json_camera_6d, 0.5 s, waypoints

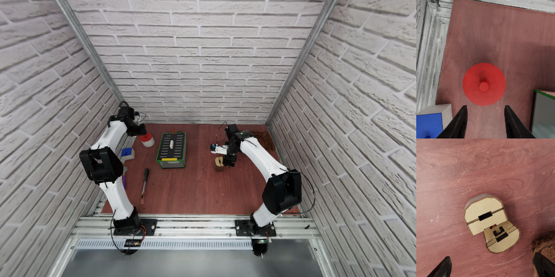R 108 112 761, -20 47 86, 19 -85 50, 94. L -454 -39 871, -9 19 98, 99 -12 11, 45. Camera 810, 1 -62 -78
{"right": {"position": [0.108, 0.112, 0.761], "rotation": [-0.962, -0.260, -0.079, 0.187, -0.845, 0.501], "gripper": 0.094}, "left": {"position": [-0.454, -0.039, 0.871], "rotation": [-0.138, -0.974, 0.178, 0.987, -0.119, 0.110], "gripper": 0.045}}

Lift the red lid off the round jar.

{"right": {"position": [0.068, 0.111, 0.776], "rotation": [-0.992, 0.073, -0.102, -0.119, -0.807, 0.578], "gripper": 0.095}, "left": {"position": [-0.456, -0.051, 0.873], "rotation": [-0.137, -0.981, 0.135, 0.987, -0.123, 0.106], "gripper": 0.046}}
